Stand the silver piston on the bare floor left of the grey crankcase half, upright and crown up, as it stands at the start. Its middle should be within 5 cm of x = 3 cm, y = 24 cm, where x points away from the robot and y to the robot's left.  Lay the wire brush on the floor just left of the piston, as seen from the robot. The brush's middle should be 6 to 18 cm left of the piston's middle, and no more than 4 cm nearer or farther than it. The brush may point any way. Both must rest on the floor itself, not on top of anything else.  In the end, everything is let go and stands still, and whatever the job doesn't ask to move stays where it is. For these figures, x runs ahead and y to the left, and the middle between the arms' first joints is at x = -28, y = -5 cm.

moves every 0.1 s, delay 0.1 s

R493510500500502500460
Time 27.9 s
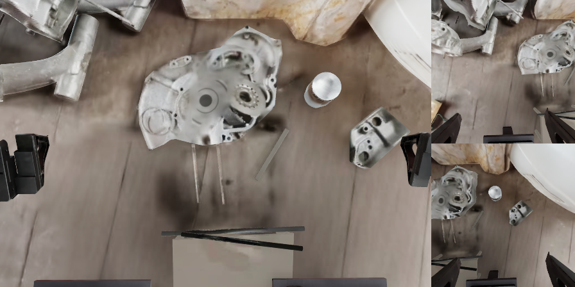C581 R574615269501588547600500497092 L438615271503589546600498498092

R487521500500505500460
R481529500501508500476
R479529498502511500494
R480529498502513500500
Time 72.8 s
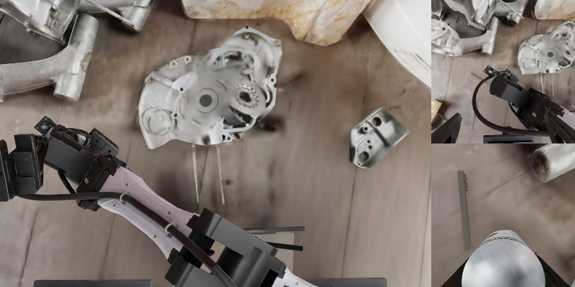C581 R434701278460586531564502577064 L438615271503589546600498499092

R509515498500501496490
R510516497499501495490
R510516498499501495490
R510516497499501495490
R510515497499501495490
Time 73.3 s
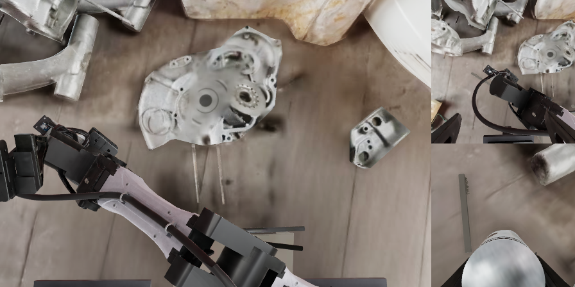C581 R434701278459586531564502577064 L438615271503589546600498499092

R509513497499501496490
R507510498499501497490
R505506498
R503502499
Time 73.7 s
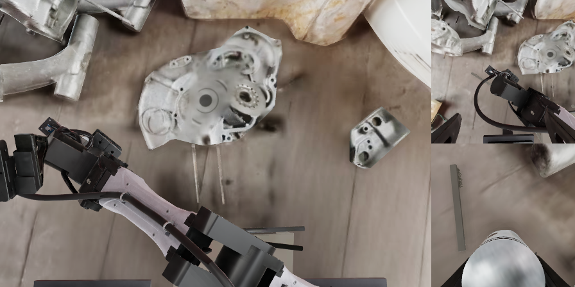C581 R435704278462587531564501577064 L438615271503589546600498499092

hold
hold
R501501499500500499529
R501501499500500499529
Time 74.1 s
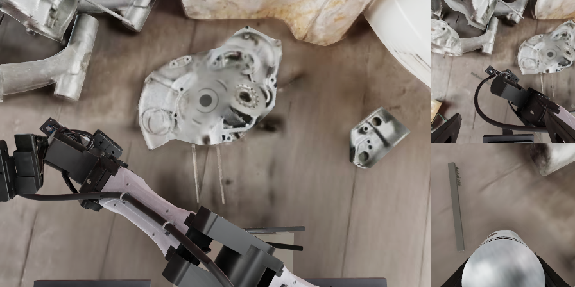C581 R436705278462587531565500576066 L438615271503589546600497499092

R501500499500500500523
hold
hold
R499498500
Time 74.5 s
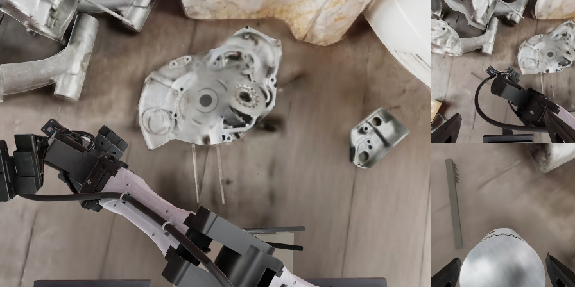C581 R436705278463588531565500576091 L438615271503589546600497499092

R506475494
R513453488
R515428485
R510408487503500506500
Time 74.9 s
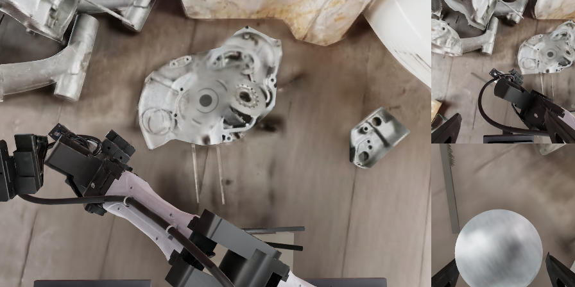C581 R442703274468590529565499576091 L438615271503589546600497499092

R503429494504500506500
R500460498503500504500
R501491499
R503501499
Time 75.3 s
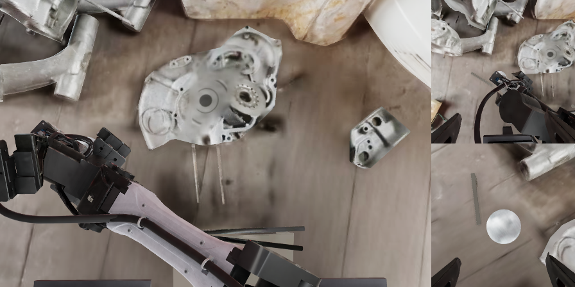C581 R442682272462587532564500576091 L438615271503589546600497499092

hold
hold
hold
hold
